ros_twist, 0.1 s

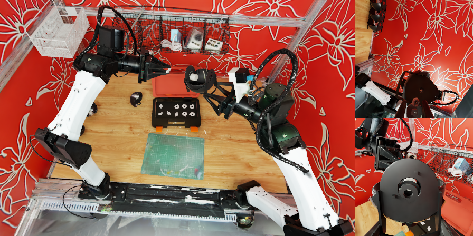R 245 -108 443, 57 82 -9, 81 -58 -7, 59. L 322 46 450, 11 -97 -22, 30 -18 94, 16. Camera -153 -9 897, 54 1 -84, 6 -100 2

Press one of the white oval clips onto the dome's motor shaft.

right_twist: {linear: {x: -0.020, y: 0.043, z: 0.052}, angular: {x: 0.21, y: -0.10, z: 0.21}}
right_gripper: {position: 0.047}
left_twist: {linear: {x: -0.043, y: -0.017, z: 0.128}, angular: {x: -0.16, y: 0.12, z: 0.00}}
left_gripper: {position: 0.011}
